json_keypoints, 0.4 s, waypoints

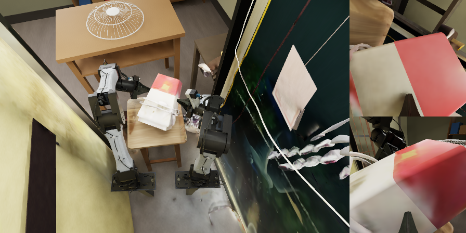R 348 -77 151, 50 86 -4, 86 -51 -3, 0. L 412 65 161, 6 -91 -40, 53 -31 79, 0. Camera -133 -47 913, 46 -1 -89, -3 -100 -1
{"right": {"points": [287.9, -180.5, 156.5, 339.7, -71.9, 151.8, 357.0, -82.0, 151.1]}, "left": {"points": [405.7, 175.1, 209.4, 417.7, 62.2, 169.2, 407.2, 68.5, 153.4]}}

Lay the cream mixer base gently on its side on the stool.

{"right": {"points": [319.5, -177.2, 126.6, 362.7, -64.9, 124.3, 380.5, -73.5, 121.1]}, "left": {"points": [447.6, 117.9, 160.5, 447.4, -1.1, 142.3, 435.2, 2.9, 127.0]}}
